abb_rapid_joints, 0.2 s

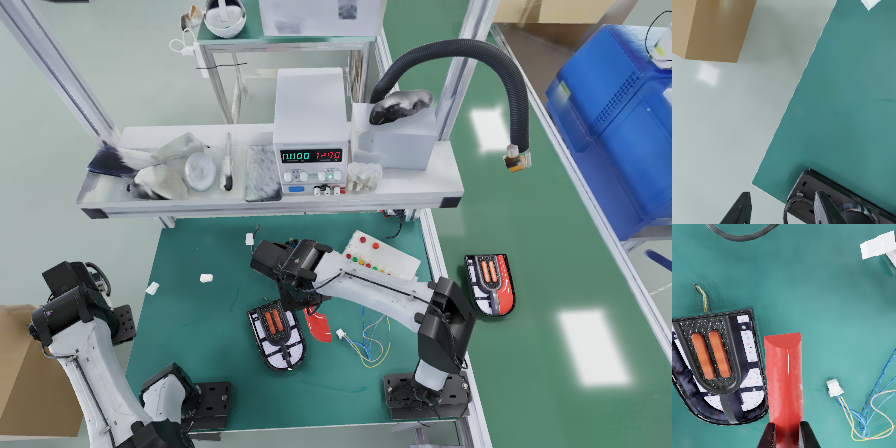R joints 60 97 85 -71 6 46, 184 -1 157, 15 4 -99, 23 -97 -1, 15. L joints 35 52 56 -80 -12 14, 107 400 183, 7 32 -94, 40 -88 -27, 39. Camera -111 -50 945, 53 -3 -85, -5 -100 1
T_ROB_R: MoveAbsJ [59.9,97.1,84.7,-70.9,6.4,45.8], vmax, fine, tool0;
T_ROB_R: g_MoveTo 15.2;
T_ROB_L: MoveAbsJ [35.2,51.6,55.8,-79.6,-12.4,14.0], vmax, fine, tool0;
T_ROB_L: g_MoveTo 39.5;

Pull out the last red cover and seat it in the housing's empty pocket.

T_ROB_R: MoveAbsJ [54.1,90.4,79.3,-71.1,4.3,39.8], vmax, fine, tool0;
T_ROB_R: g_MoveTo 0.0;
T_ROB_L: g_MoveTo 39.7;
